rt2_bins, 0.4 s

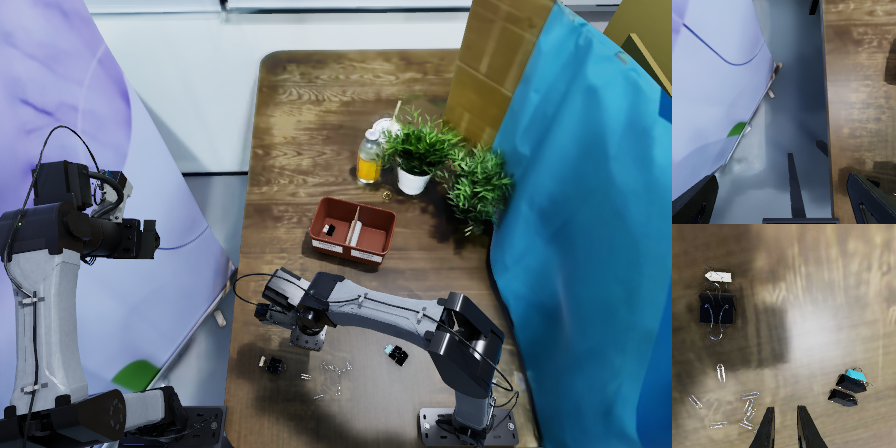R 177 33 88, 8 15 -99, 98 -19 5, 17. L 274 352 312, 46 0 -89, 0 -100 0, 92. Camera -111 -20 965, 55 -1 -84, 0 -100 1

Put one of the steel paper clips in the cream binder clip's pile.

0 93 142 105 124 135 133 210 128 128 128 128 128 128 0
